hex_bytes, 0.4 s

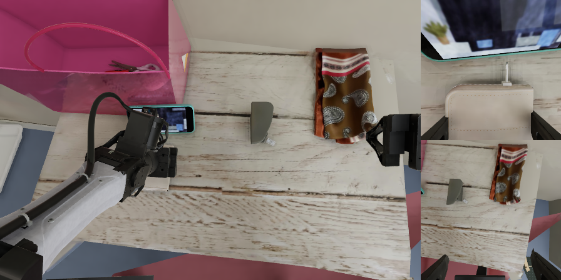R 278 390 163, -3 88 47, 100 1 5, 92. L -137 678 224, 2 92 40, 100 1 -7, 81. Camera 701, 0 93 37, 100 0 0

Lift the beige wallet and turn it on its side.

80278785E8DB7E88560008898166E27CB8097F94FF
